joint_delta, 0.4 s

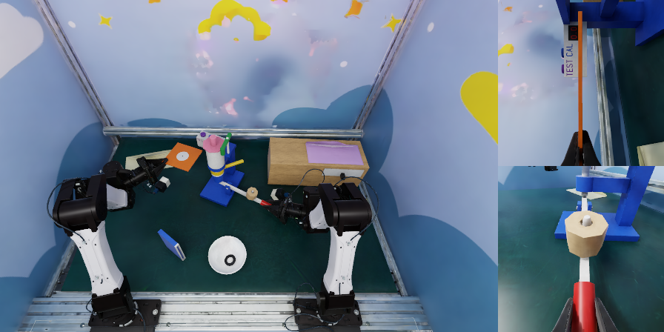R joints 4 121 37 50 -60 -32, 368 -142 32, 38 88 -27, 92 -39 4, 21. L joints 12 123 56 67 60 89, 492 259 149, 67 -74 1, 1 0 -100, 3. Camera -131 -47 880, 63 -2 -77, -1 -100 2

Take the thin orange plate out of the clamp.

R498498510461502507529 L500500500500500500497
